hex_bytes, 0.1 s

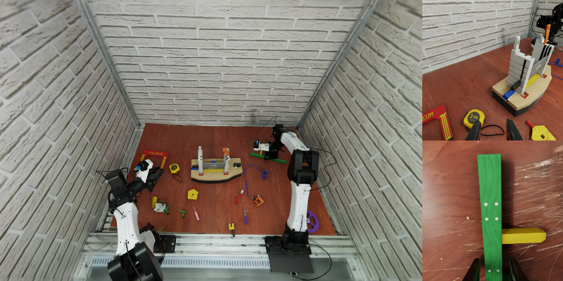R 362 895 582, -17 98 7, 28 -2 96, 31. L -228 705 376, 63 22 74, 76 0 -65, 26. Camera 915, 1 79 62, 100 -2 0

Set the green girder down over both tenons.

800800800800800800B4E800800800800800800B74
